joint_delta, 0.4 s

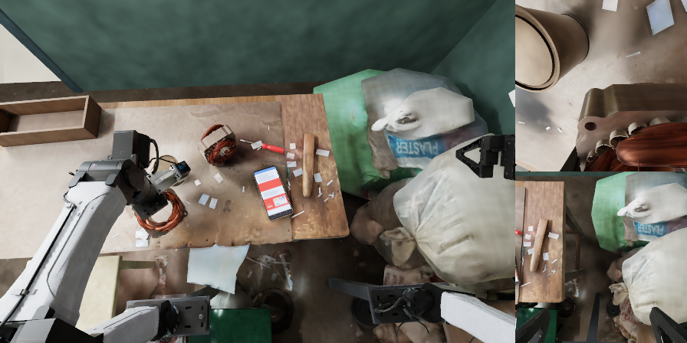R joints -12 77 98 -83 -7 -11, 280 -347 321, 48 2 -88, 2 -100 -2, 95. L joints 0 88 62 -58 -10 56, 284 340 109, 11 18 -98, -81 -55 -19, 31. Camera 113 78 727, 35 -2 -94, -5 -100 0

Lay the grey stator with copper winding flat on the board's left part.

L642590583463586683469
